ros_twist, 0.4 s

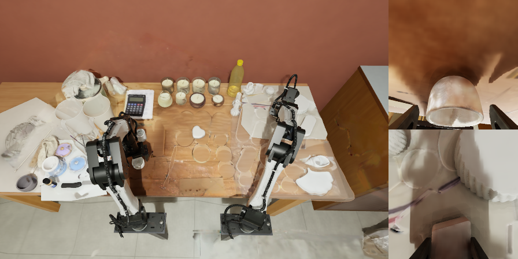R 553 -456 33, 51 -26 -82, -45 -89 0, 42. L 256 264 38, -26 -9 -96, 35 -94 -1, 80. Camera -110 -14 948, 51 2 -86, 2 -100 -1

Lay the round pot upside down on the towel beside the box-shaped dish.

right_twist: {linear: {x: -0.001, y: 0.001, z: -0.001}, angular: {x: 0.00, y: 0.00, z: 0.00}}
right_gripper: {position: 0.029}
left_twist: {linear: {x: -0.005, y: -0.003, z: -0.015}, angular: {x: 0.00, y: 0.00, z: 0.00}}
left_gripper: {position: 0.081}
